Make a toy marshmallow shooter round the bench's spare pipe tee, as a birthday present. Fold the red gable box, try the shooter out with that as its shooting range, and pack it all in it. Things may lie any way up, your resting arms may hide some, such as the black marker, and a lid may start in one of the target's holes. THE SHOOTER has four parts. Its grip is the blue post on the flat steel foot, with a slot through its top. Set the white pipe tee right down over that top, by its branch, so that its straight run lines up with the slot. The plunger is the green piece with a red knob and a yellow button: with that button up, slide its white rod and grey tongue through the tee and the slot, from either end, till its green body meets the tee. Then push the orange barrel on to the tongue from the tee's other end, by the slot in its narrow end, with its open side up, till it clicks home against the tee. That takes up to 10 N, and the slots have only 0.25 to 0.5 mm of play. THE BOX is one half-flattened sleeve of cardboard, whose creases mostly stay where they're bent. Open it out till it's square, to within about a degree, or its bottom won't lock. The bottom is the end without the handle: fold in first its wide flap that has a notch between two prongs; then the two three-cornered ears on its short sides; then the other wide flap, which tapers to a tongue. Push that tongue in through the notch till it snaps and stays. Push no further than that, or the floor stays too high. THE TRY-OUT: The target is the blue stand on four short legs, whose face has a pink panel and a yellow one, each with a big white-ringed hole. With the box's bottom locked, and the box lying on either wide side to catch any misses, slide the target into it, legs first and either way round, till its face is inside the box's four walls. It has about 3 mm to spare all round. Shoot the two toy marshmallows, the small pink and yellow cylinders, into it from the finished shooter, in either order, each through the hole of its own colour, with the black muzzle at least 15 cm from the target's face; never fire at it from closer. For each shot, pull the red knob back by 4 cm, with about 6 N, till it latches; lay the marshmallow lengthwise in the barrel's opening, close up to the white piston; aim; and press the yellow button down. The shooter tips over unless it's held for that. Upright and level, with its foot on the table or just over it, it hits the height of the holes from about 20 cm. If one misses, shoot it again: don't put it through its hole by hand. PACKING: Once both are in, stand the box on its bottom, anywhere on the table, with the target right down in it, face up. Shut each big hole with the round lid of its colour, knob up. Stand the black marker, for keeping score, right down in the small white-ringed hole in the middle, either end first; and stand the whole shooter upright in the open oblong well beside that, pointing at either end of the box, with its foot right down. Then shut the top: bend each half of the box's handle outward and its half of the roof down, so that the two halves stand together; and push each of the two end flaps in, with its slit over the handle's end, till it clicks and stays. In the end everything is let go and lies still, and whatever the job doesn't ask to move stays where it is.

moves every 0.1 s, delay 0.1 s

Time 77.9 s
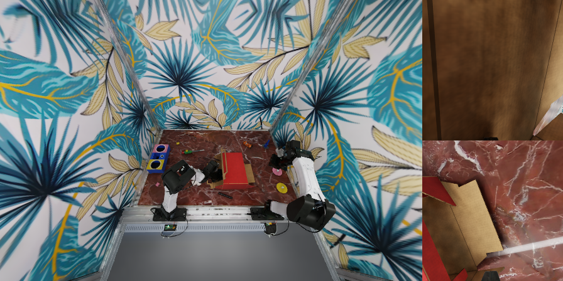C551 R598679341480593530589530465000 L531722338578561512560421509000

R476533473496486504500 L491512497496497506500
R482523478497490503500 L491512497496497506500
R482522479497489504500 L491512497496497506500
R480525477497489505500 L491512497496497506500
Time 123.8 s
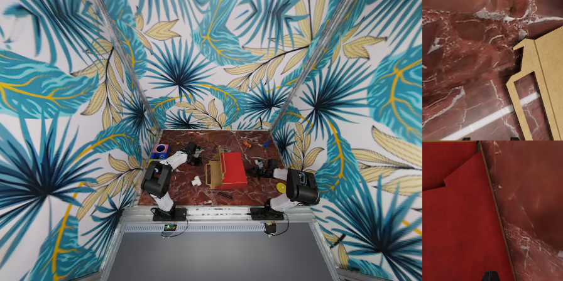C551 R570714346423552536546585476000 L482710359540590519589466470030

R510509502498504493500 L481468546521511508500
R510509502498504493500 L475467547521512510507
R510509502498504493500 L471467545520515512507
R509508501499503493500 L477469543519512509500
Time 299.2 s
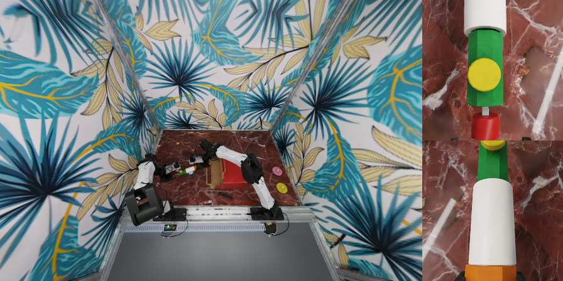C551 R475702346435570472461501592033 L441700331548586519539498408045

L507508505503498498500
L507508505503498498500
L507508504503499498500
L506505504502499498500
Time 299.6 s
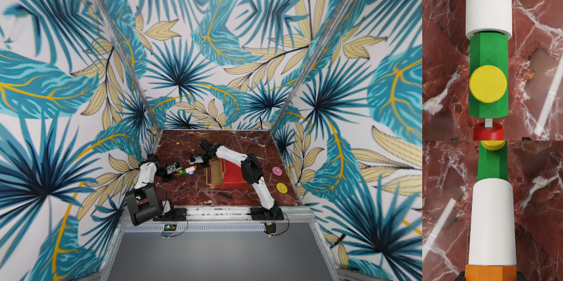C551 R475702346435570472461501592033 L442702332547586520540499408045

L505503503502499498500
L504502502
L504502501
L504502500
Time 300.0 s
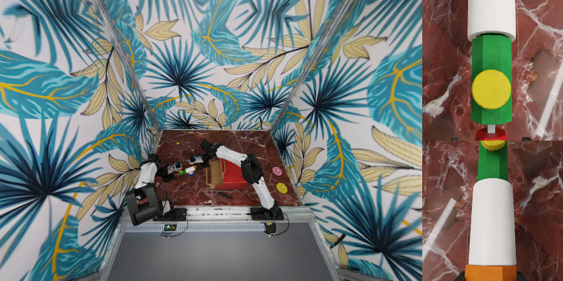C551 R475702346435570472461501592033 L442702333547586520540500408045

L504502500
L504502500
L504502500
L504502500
L504501501
L502500501
L501499502
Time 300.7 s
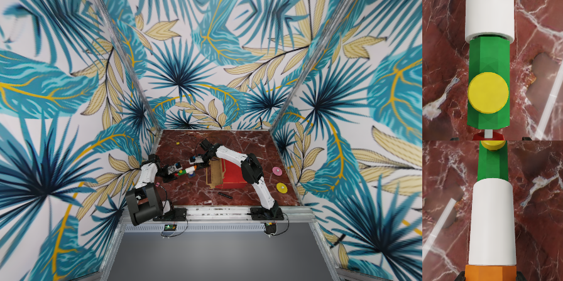C551 R475702346435570472461501592033 L443703332548585521540499409045

hold
L501499500501500500460
L501500500501500500460
L501500500501500500478
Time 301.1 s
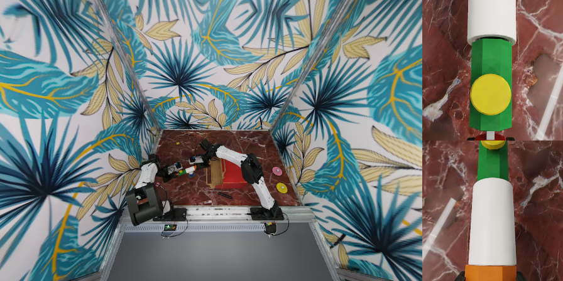C551 R475702346435570472461501592033 L443703333548585521541500409021

L501500500501500500482
L501499500501500500482
L501500500500500500482
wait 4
R501501501 L497500498
R502501502 L493500497500500501490
R503501502 L489501495
R503502503501501499490 L487501494
R505502504 L484502493500500502490
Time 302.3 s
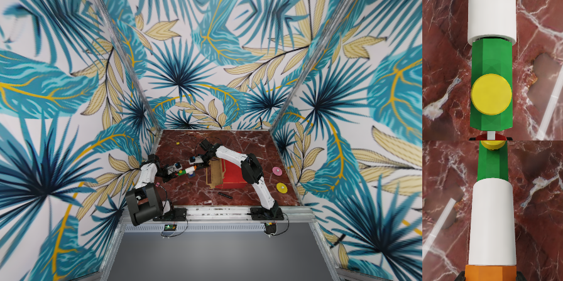C551 R474702345435570472461500592033 L442703332549585521540500409019

R507503506 L483502493
R509503508500502498490 L481503495500500503490
R510504508500503498490 L480503494499500504490
R510504508500503498490 L484503496499500504490
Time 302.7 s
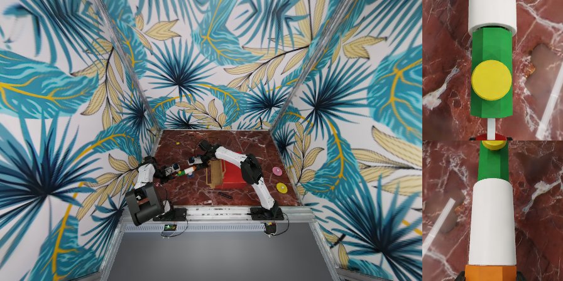C551 R473702344435570472460499592033 L440703330549584522541500409019

R511504509500503497490 L483502496499501505490
R512504509499503497490 L482502496499501505490
R512504509499503497490 L481503495499500505490
R512504509500503497490 L480503495498501506490
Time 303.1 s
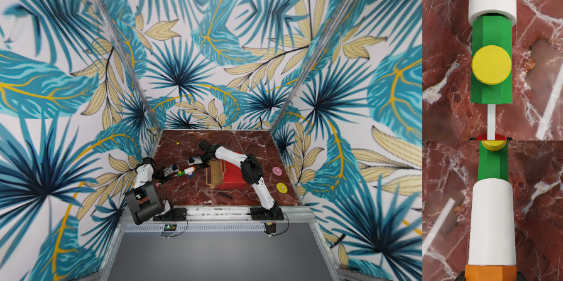C551 R473702344435570472460499592033 L438703330549584522541500409019

R512505509500503497490 L480503495498501506490
R512505509500503497490 L479503495498501506490
R512504509500503497490 L480502495498500507490
R512505509499503497490 L482502496498500507490
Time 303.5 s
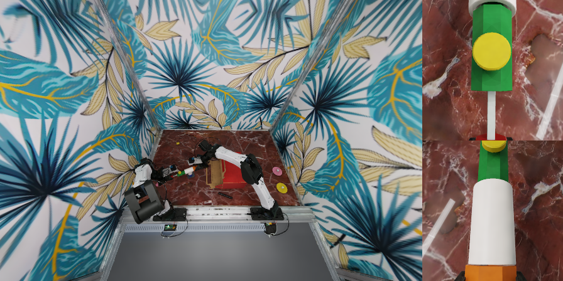C551 R473702344435570472460499591033 L436704329550584523541500409019

R512505509499503497490 L484502497497500507490
R512505509500503497490 L484502497497500507490
R512505509500503497490 L484502497497500507490
R512505509500503497490 L484502497498500507490
R512505509500503497490 L485502497498500507490
R512505509500503496490 L484502497498500507490
R512504509499503497490 L484502497497500507490
R511504508499503497490 L484502497497500507490
R511504508499503497490 L484502497497500507490
R511504508499503497490 L485502497498500507490
R511504508499503497490 L485502498498500507490
R511504508499503497490 L486502498498500506490
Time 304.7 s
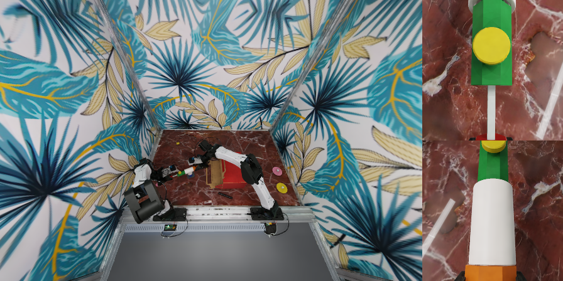C551 R473702344435570472460499592033 L436704329550584523541500409019

R510504507500502497490 L486502498498500506490
R509504506500502497490 L487502498498500506490
R507504505501502497490 L488502498498501506490
R506504504501502497490 L488502498498501506490
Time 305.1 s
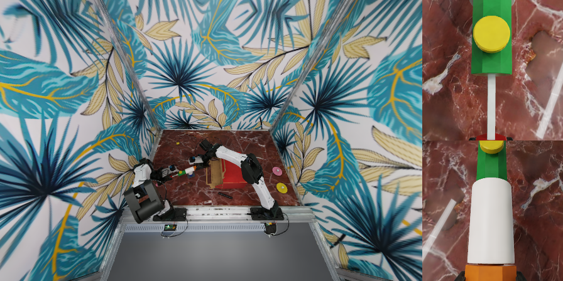C551 R474702345434570472461500592033 L435703329549584523541500409020

R506504504501501497490 L488502498498501506490
R506504504501501497490 L488503498498500505490
R506504504501501497490 L488503498498500505490
R505503504501501497490 L489503498498500505490
R505503503501501497490 L490503498499500505490
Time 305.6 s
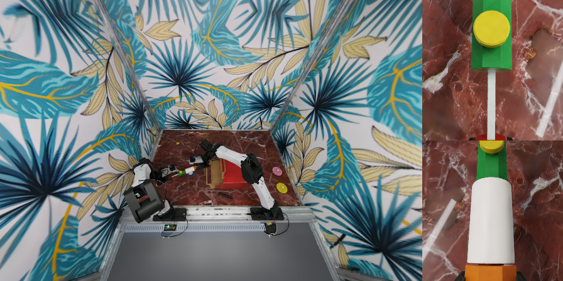C551 R474702345434570472461501592033 L435703329549584522541500409020

R505503503 L490503498499500505490
R505503503 L490503498499500505490
R505503503 L490503498499500505490
R505503503 L490503498498500505490
R505503503 L491503499498500505490
R505503503 L492503499499500505490
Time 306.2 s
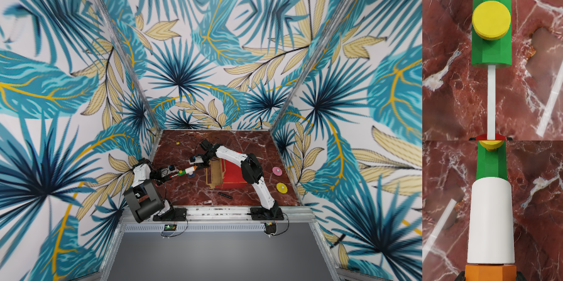C551 R474702346435570472461501592033 L434703328549585522541500409020

R504503503 L493504499499500504490
R504503502 L493504499499500504490
R504503502 L493504499499500504490
R504503502 L494504499499500504490
R504503502 L494504499499500504490
R504503503 L494504499499500504490
R504503502 L494504499499500504490
R504503502 L494504499499500504490
R504503502 L494504499499500504490
R504503502 L494503499498500504490
R504503503 L495503499498500504490
R502502501501501499490 L498502499498500502490
R500501500 L501502500
R499501499501500499490 L503501501499500501490
R498500499 L506501502499500500490
R496499497501499500490 L508500502
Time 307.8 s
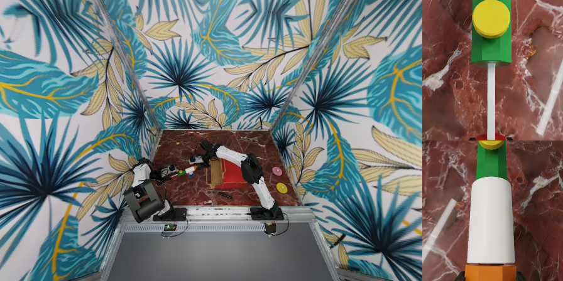C551 R475702346435570472461501592033 L434703328548585522540500409019

R495499496 L509499503500500499490
R495499496 L508499502
R495499496 L507500502
R494499496 L507500502
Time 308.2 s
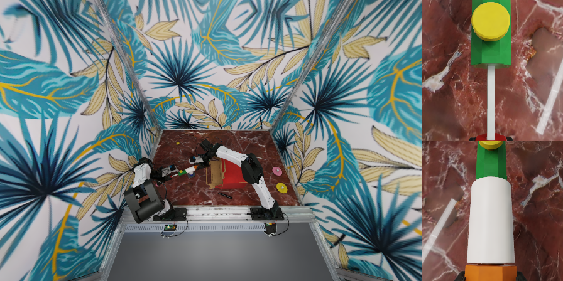C551 R475702346435570472461501592033 L435703329548585521540500408019

R494499496 L507500502
R494499496 L507500502
R494499496 L507500502
R494499496 L506500501
R493499495 L506500500
R493499495 L505500500
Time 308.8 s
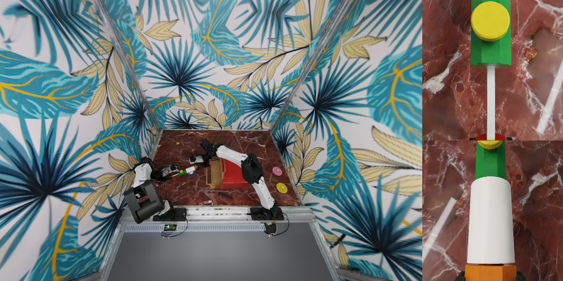C551 R475702346435571472462501592033 L435703329547586521540501408019

R493499495 L505500500500500497490
R493499495 L505500500500500497490
R493499495 L505500500500500497490
R493499494 L505500500500500497490
R493499495 L505500499500499497490
R494499497 L505499499500499497490
R494499497 L505499499500500497490
R494499497 L504499500500500497490
R494499497 L504499500500500497490
R494499496 L504499499500500497490
R495499497 L504499499500500497490
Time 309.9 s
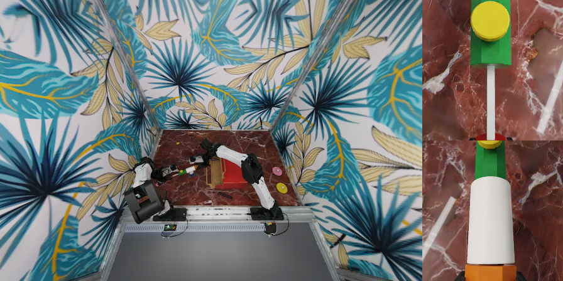C551 R475702346435571473462501592033 L435703329547586521540501408019

R495499497 L505499499500500497490
R495499497 L505499499500500497490
R495499497500499503490 L505499499500500497490
R495499497 L505499499500500497490
R495499497 L505499499500500497490
R496500496 L504499500500500497490
R497500496 L504499500500500497540
R498500497 L503500500500500498540
R498500497 L498490497500500497531
R498500497 L495480494501500496500
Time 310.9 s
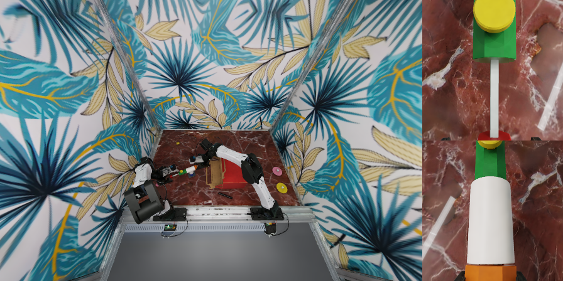C551 R475702346436572473462501592033 L434704329545587521541501409058

R498500497 L498479495501501495500
R498500497 L498475495502502495500
R498500497 L500474494501504494500
R498499497 L499473493501503494500
